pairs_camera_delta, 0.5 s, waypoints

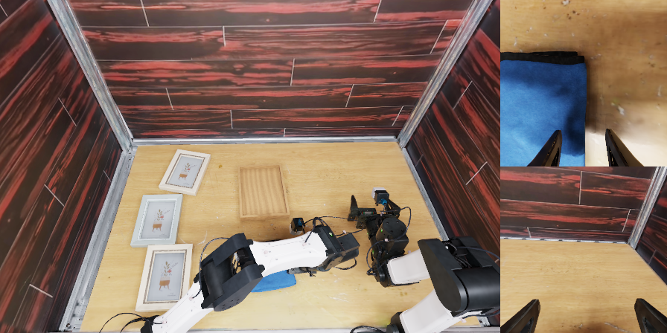R 372 103 899, 9 -69 72, 99 0 -12, 90. L 129 282 864, -23 31 92, 97 -2 25, 41. Camera 882, 0 -63 -77

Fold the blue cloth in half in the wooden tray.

R: position x=+0 y=+0 z=+0 | L: position x=-3 y=+13 z=+18 rotation rx=-2.2 ry=+0.3 rz=-0.3 grip=-1
